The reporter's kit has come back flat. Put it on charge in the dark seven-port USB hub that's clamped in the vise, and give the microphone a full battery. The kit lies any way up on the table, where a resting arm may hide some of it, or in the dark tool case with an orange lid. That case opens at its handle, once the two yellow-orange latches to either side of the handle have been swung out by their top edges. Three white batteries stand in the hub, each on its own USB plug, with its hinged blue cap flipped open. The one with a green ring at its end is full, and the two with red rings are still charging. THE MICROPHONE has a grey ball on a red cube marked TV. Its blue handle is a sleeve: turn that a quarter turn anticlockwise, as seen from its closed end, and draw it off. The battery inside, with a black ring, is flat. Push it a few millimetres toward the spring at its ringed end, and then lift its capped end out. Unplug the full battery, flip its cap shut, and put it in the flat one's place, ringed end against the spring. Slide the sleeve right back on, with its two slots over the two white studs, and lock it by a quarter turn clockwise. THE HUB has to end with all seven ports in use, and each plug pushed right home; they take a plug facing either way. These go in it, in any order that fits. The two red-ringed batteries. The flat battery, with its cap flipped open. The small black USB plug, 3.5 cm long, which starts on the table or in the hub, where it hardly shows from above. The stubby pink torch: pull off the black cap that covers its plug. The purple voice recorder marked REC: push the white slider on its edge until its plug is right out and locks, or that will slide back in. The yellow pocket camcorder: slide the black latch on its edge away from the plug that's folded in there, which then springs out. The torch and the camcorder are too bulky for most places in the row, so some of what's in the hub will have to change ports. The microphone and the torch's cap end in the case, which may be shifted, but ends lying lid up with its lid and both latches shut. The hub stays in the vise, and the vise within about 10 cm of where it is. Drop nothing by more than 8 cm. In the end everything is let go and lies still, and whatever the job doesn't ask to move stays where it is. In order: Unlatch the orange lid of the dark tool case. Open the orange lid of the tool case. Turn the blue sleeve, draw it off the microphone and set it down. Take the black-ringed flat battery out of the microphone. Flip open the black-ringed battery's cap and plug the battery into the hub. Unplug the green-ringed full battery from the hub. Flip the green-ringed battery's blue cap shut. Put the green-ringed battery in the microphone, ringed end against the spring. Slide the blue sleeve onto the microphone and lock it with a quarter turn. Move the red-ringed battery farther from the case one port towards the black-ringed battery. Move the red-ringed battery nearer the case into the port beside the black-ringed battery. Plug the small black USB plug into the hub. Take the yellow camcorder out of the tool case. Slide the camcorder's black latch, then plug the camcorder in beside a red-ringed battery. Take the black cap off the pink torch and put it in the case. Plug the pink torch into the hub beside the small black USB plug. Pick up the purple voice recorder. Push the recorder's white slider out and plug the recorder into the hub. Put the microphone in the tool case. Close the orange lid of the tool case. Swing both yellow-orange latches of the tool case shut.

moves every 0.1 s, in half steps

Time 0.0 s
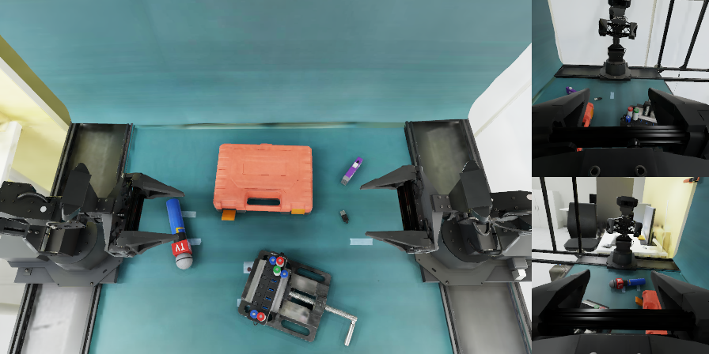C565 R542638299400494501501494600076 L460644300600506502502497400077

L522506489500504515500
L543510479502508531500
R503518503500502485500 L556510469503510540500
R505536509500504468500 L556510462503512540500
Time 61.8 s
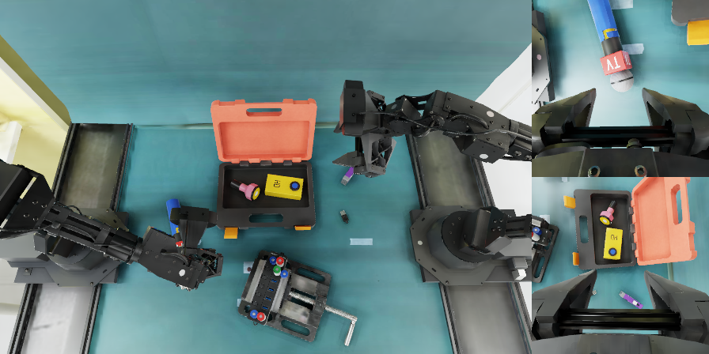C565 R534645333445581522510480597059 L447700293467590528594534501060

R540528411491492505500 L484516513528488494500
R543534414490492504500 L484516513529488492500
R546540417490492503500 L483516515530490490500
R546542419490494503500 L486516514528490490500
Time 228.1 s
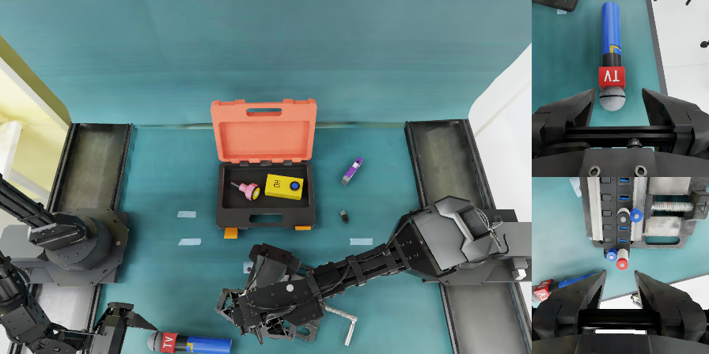C565 R492685260504600501594497466034 L435703244564577493491499400060

L495474481495506496500
R502500501 L501486492500502500500
L506492500504498501500
L509494506503496503500
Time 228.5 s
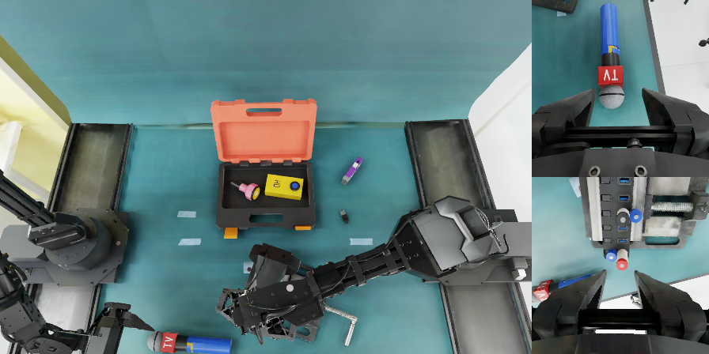C565 R492685260504600501594496466034 L434702244563577494490500400060

L512496507503494503500
L512496507505494504500
L512494507505496504500
L512494503
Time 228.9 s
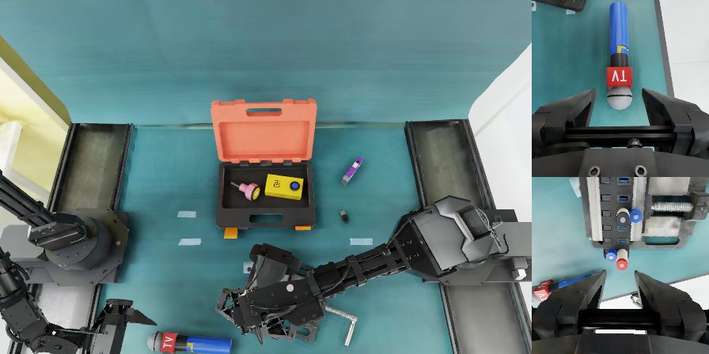C565 R492685260504600501594497466034 L436702247561579498493503400060

L510494497
L507492492
L504492491
L506492490
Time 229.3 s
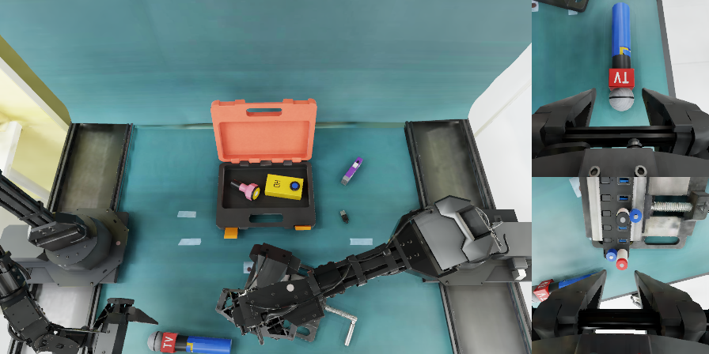C565 R492685260504600501594497466034 L436702247561579499494503400060

L505496493
L501498496
hold
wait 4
R502512501497498497500
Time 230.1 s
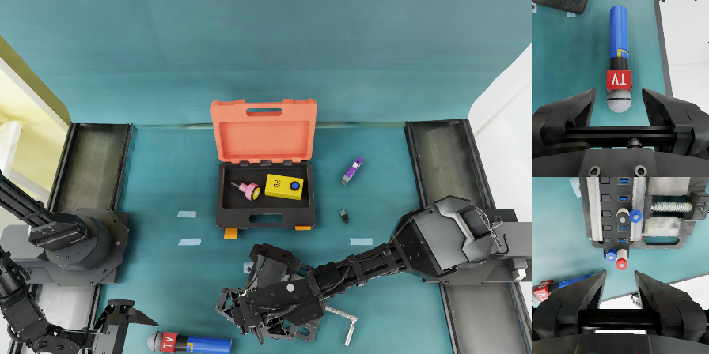C565 R492685260504600501594496466034 L437702246561579498494503400060

R502522501
R499530502
R499532502
R499532504
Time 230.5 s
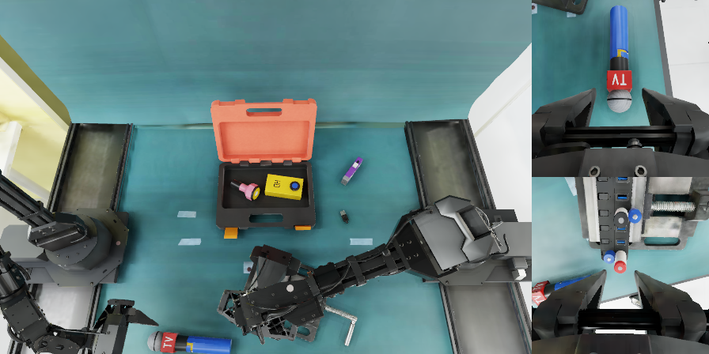C565 R492688259504600500594496466034 L437702246561579498494503400060

R500526504
R501526503
R501526503
R499530502
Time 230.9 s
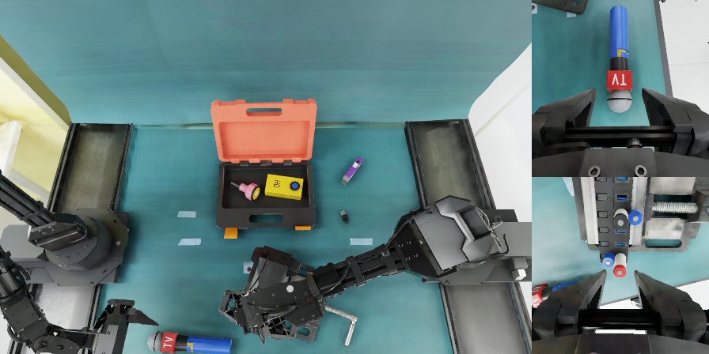C565 R492690259504600500594496466034 L437702246561579498494503400060

R499530502
R501532503
R501528503
R500522504
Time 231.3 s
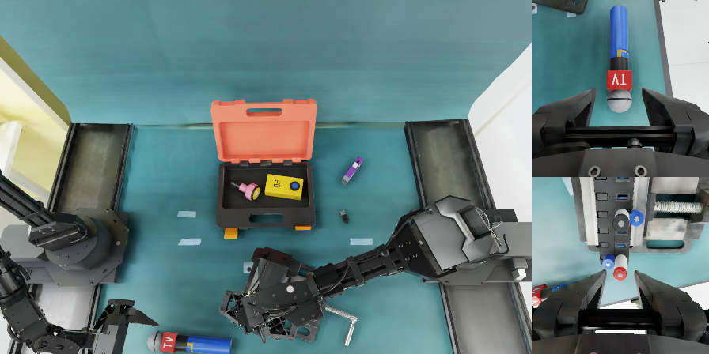C565 R492692259503600500594497466034 L437702246561579498494503400060

R501520503
R501522503
R501520503
R500518504
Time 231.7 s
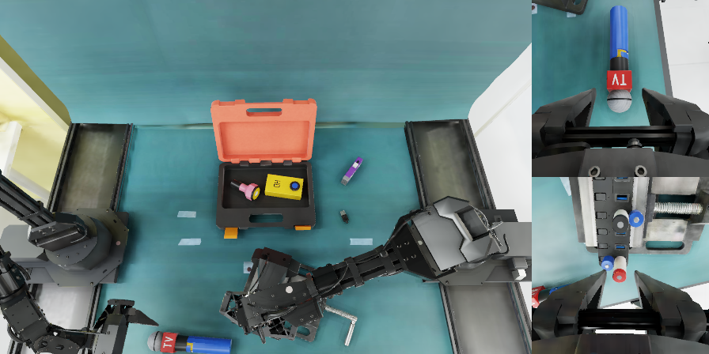C565 R492693259504600500594496467034 L437702246561579498494503400060

R499510502
R499506504
hold
hold
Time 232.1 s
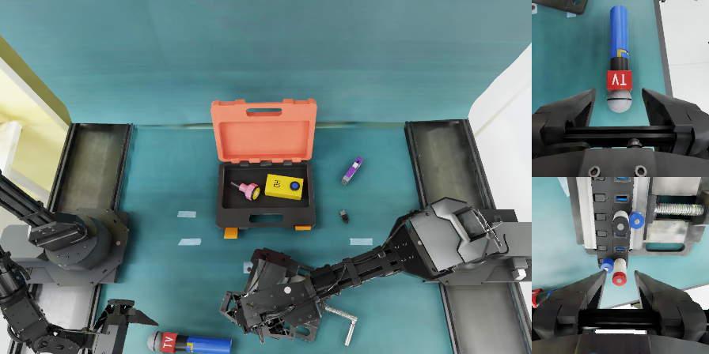C565 R492694259505600500594495467034 L437702246561579498494503400060

hold
hold
hold
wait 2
R499498497500500500465
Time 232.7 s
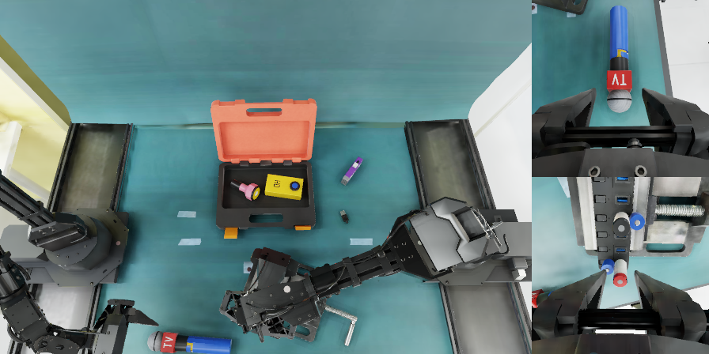C565 R492694260505600500594495466027 L437702246561579498494503400060

R499498497500500500465
R498500499500500500479
R500498500500500500484
R500500500500500500484
R500498500500500500484
R497492497499500502490
R494484498499500504490
R494476498
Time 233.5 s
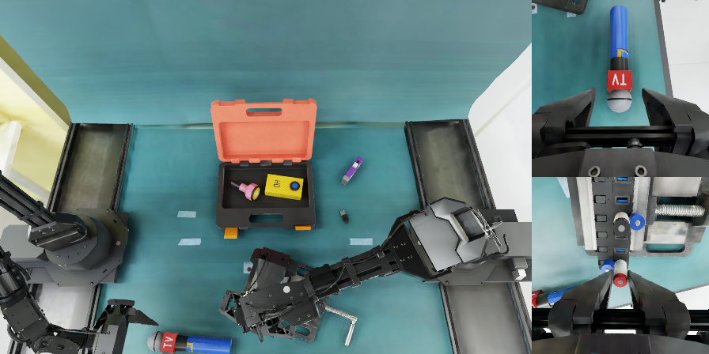C565 R492694260506600500594495466016 L437702246561579498494503400060

R493468497497500507490
R493464497497500507490
R492460499498500506490
R496458500
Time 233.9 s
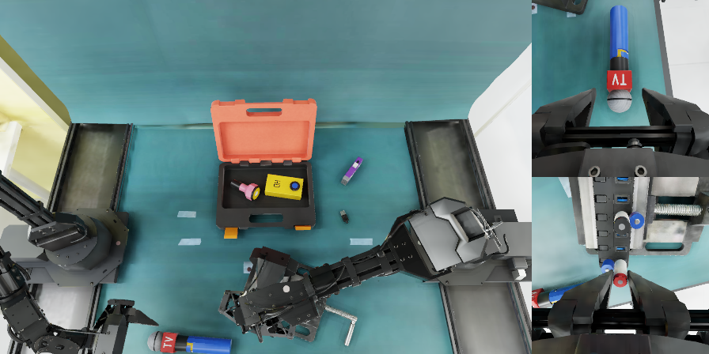C565 R492693260506600500594494466016 L437702246561579498494503400060

R498458499499500502490
R498452499
R498446499
R498440499
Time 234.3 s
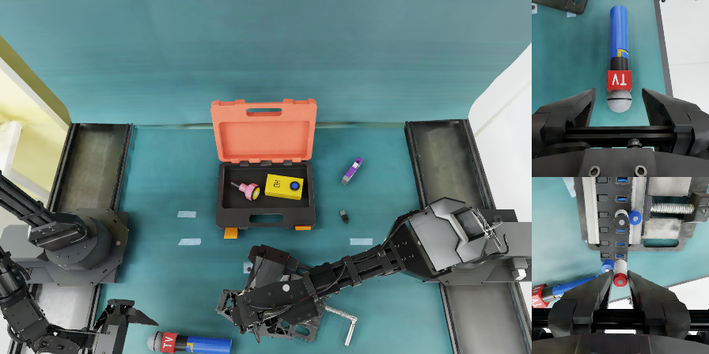C565 R492688260507600500594493467016 L437702246561579498494503400060

R498432499
R497446501
R497464501
R497472501
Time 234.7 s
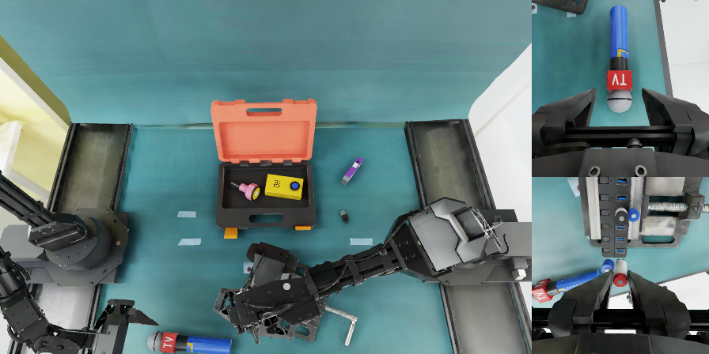C565 R492683259507600500594493467016 L437702246561579498494503400060

R498476499
R497478501
R499476502
R500480500
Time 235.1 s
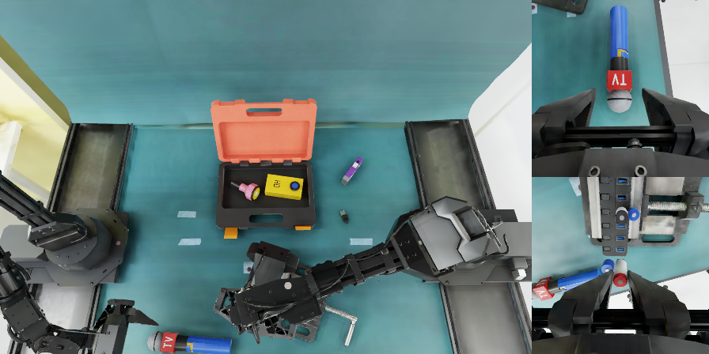C565 R492681259506600500594494467016 L437702246561579498494503400060

R499486502
R500496500
hold
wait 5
L524488516499496491500
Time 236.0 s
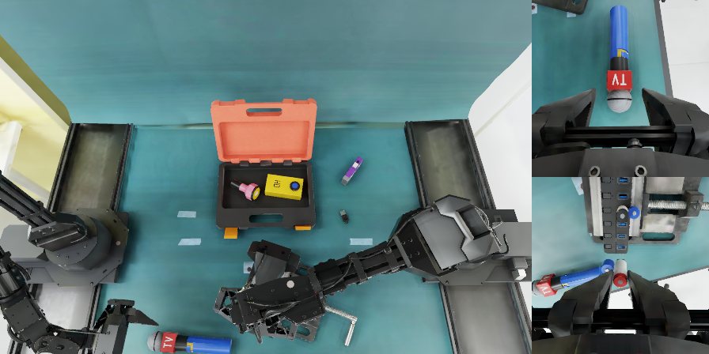C565 R492680259505600500594495467016 L437701246562579498493503400060

L547476532499492482500
L554474543500492478500
R507518514503500499490 L557472551501490477500
R512534524505500498490 L553470551503492477500
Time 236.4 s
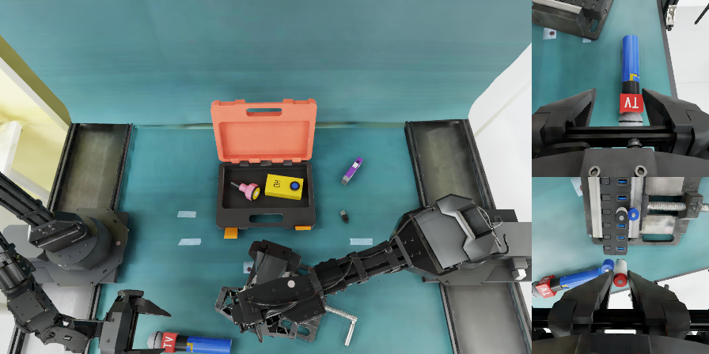C565 R492681260505600500594495466016 L446696252571571500497502400060

R514542529505502498490 L549472550502494479500
R511530522 L533482537502496486500
R506522511 L526486532501496487500
R505520504 L520488530502496490500
